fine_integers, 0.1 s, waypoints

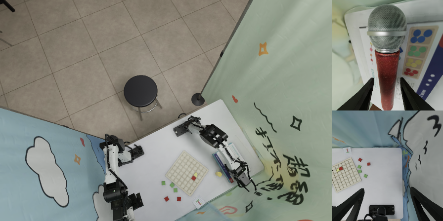R 277 -276 308, 50 -1 -87, -1 -100 1, 94. L 370 380 66, 0 41 -91, 3 -91 -41, 55. Camera 133 -10 1358, -22 11 -97, 46 89 0
27702,-27600,30809,30268,-60,8062,9400,36962,38004,6610,-27217,-389,-145,5501

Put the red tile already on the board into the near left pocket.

27697,-27598,30812,30269,-62,8062,9400,36827,37048,8483,-27263,-369,77,5546
